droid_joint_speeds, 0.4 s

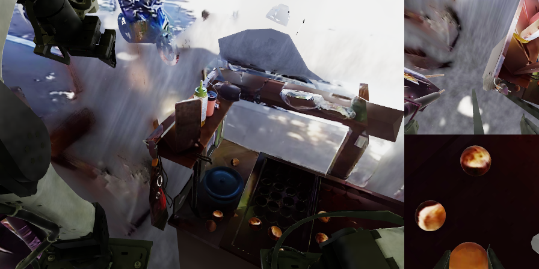R joints -83 144 41 3 -28 -110, 104 -419 -204, 45 21 -87, 41 -91 0, 31. L joints 12 78 100 -84 7 12, 282 268 304, 48 -2 -88, -4 -100 1, 92. Camera -177 16 548, 73 3 -69, 6 -100 3

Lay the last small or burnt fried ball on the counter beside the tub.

[0.88, -0.68, -0.53, 0.23, -0.03, 0.83, 0.67, 0.00, 0.00, 0.00, 0.00, 0.00, 0.00, 0.00]
